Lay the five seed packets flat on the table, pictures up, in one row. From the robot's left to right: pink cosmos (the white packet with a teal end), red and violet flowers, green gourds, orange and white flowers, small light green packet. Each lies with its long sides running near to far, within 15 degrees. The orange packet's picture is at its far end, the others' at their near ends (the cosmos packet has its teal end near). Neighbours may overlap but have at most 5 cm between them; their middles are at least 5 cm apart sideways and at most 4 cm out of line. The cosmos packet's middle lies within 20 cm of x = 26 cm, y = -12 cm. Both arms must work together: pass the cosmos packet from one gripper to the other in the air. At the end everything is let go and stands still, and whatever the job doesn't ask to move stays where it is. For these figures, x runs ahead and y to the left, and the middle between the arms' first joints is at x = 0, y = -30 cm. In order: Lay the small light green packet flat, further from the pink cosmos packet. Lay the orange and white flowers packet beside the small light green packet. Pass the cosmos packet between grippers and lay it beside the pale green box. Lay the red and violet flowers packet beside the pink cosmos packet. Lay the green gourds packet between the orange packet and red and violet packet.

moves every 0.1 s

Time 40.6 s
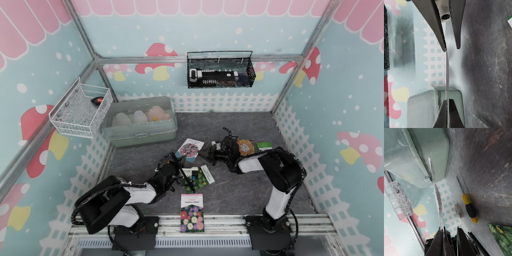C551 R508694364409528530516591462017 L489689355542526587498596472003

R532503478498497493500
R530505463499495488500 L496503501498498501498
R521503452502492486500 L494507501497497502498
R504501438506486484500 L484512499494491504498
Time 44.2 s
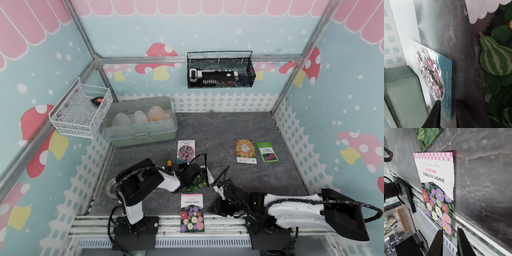C551 R518710295427568497569573500017 L489716358498559581499581441019

hold
R492502503502500503500 L494498496498499502500
R484504506503499506500 L489497491495498505500
R486513506502499504500 L488488484494500506500
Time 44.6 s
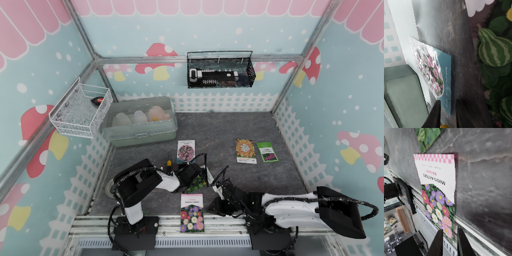C551 R517711296427568497568573500017 L488715357497560580498580440019

R491518505501499501500 L489482477493502506500
R495515503 L477475479491503505500
R498513500 L464473484489502504500
R500512499500499501500 L442478493486496504500
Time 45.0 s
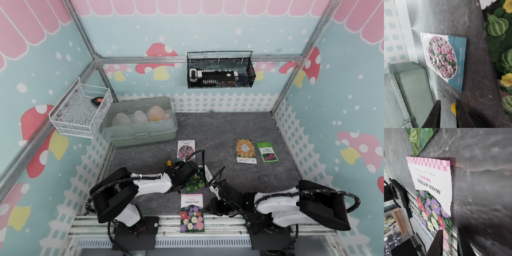C551 R514715296427568497568573501017 L483702353500563578500578437019

R502514498 L425487497482492505500
R499512498 L421496498480487505500
R496511497 L427497498478484503500
R495509498 L456492501482487500500
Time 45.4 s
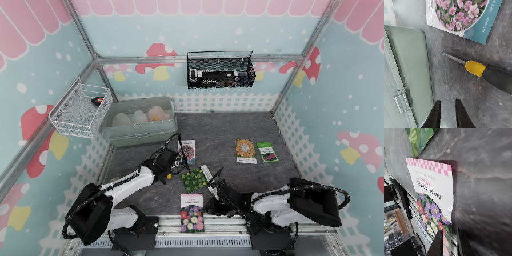C551 R512717297425567497566575502017 L459694357486573567515568429019

R494508497 L479489504486491498500
R495511497498501497500 L493496499488495498500
R495513498498501497500 L495506495488496499500
R500515499498502497492 L492513493490496501500
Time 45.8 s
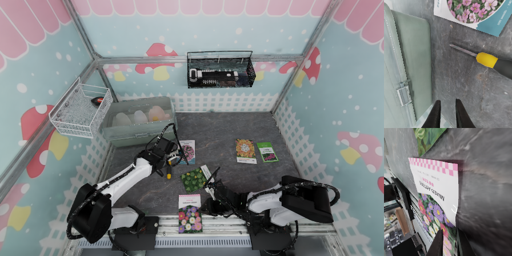C551 R508717296424565496565576503015 L457690358485578561522562425019

R506518498498502496492 L493512493492497501500
R510519498498502495486 L495509496495498501500
R512519497498502495491 L496507498496499501500
R515519496498502494500 L497506500497499501500
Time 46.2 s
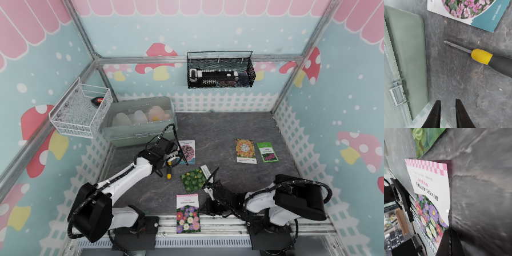C551 R507718297424565496565576503001 L456691357484580558522560423019

R519522495497502491500 L497506500497499501500
R524522493495502488500 L498505500
R528522491494502485499 L499503500
R527510492494502486499
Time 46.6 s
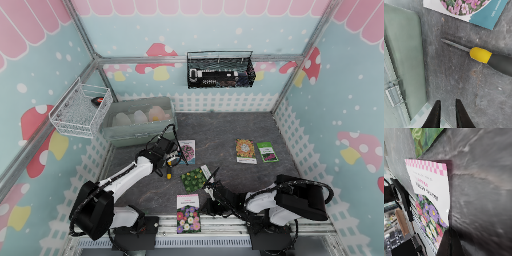C551 R508718296425566496566575503001 L455692357483581556523558422019

R524498493495502487499
R515484496497502492499
R504471500499502498499
R500475501500501500499
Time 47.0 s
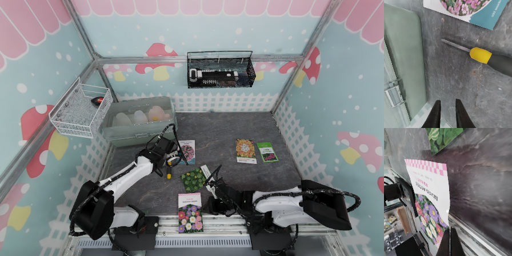C551 R509709296425566497566575502001 L455692357483581556523558422019

R502484500
R506500498498501496499
R507505498498501496499
R505506498499501497499
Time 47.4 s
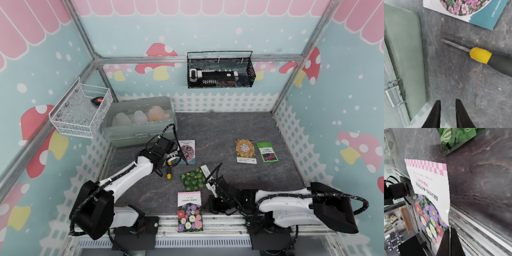C551 R509706296426567496567574502001 L455692357483581556523558422019

R504504499
R503503499
R502502500
R502503500
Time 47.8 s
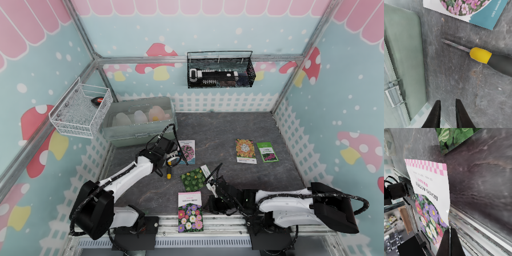C551 R510706296427568496568574502001 L455692357483581556523558422019

R502503500
R502503499
R502503499
R502503499
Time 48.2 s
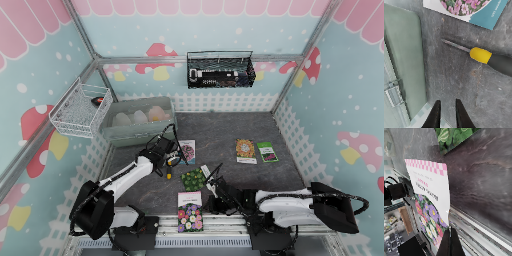C551 R510706296427568497568573501001 L455692357483581556523558422019

R502502500
R501502500
hold
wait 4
R505500498499494499499 L507501497499508499500
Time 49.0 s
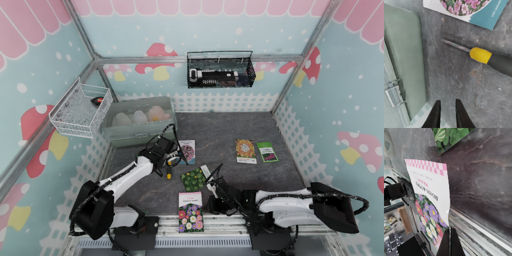C551 R510707296427568496568573501001 L455692357483581556522558422019

R510500496499487498499 L515503494497517498500
R519497514500486499499 L524504486497528497500
R523492531500487500499 L531504479498537496500
R526487553501492502499 L536506469501546495500
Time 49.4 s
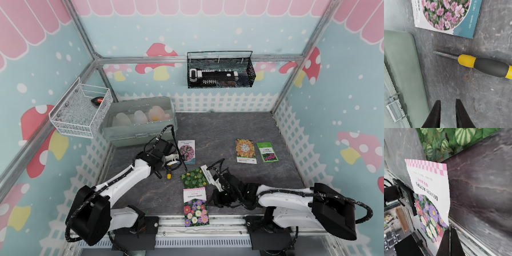C551 R517707305429570494570571502001 L460693353498584555506555417019

R527486563501493503499 L540508464503552494500
R529491567499493502499 L543509461507555494500
R530494567498493502499 L546508461511557494500
R525494566497492503499 L546508463515556493500
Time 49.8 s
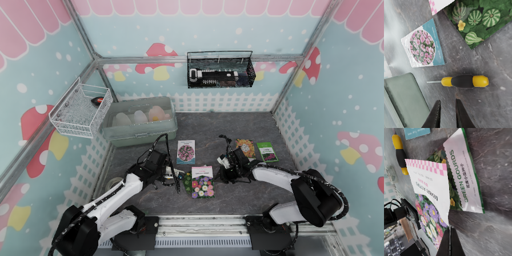C551 R527705334429571499571571498001 L470696342529581551471559424019

R523494568497493503499 L544509464518554493500
R517497573498495504499 L539510467519548492500
R514500578499497504499 L536511470520544492500
R508509573499497504499 L527518473515535494500
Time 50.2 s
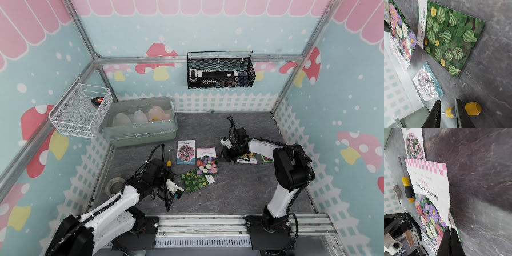C551 R534706364429570501570571499001 L478703332554572543448569450019

R503516567498496504499 L520523474510528496500
R500524546497496504499 L514520480507519497500
R499529530496496503499 L511515486505514497500
R499525511495497503499 L509506492505510497500
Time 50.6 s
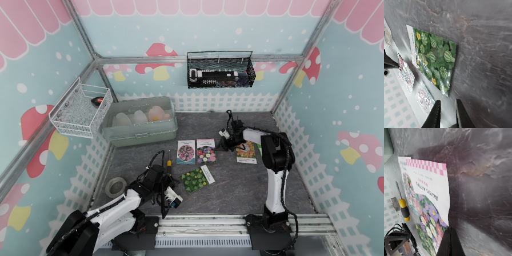C551 R534714382429570501570571500001 L481709327561570537441571461019

R498518504496497504499 L508501495504507497500
R498508499497498504499 L506500495503506498500
R499504499498498503499 L505502493502505498500
R499502499497498502514 L504503492501505499500
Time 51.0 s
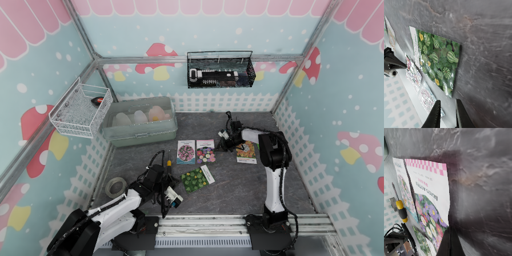C551 R534717383428569500569572500001 L481709328562569538442573463019

R499500498497498502508 L504504492501505499500
R501500498497499502508 L503503493501504499500
R503499497497499502500 L502502496
R503499497497499502500 L501500498
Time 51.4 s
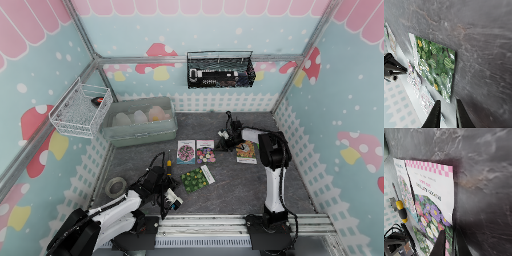C551 R534717383428569500569572501011 L482710326564568535441573466019

R502500497497499502500
R501499496497499503500
R500499496497499503500
R500499496497499502500
